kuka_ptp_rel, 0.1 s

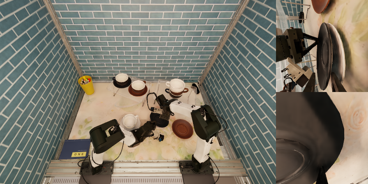R joints 28 109 70 -40 14 -43, 353 -161 31, 27 -12 -95, 90 -32 30, 0. L joints -61 109 39 44 -18 81, 267 -68 64, 69 -59 -41, -31 27 -91, 27. Camera -132 57 892, 65 -1 -76, -1 -100 0

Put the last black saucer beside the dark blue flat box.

R: PTP_REL {A1 -0.15, A2 0.02, A3 0.08, A4 -0.11, A5 -0.27, A6 -0.11}
L: PTP_REL {A1 -0.04, A2 -0.05, A3 0.00, A4 -0.08, A5 0.01, A6 0.00}
L: GRIP(27.5)
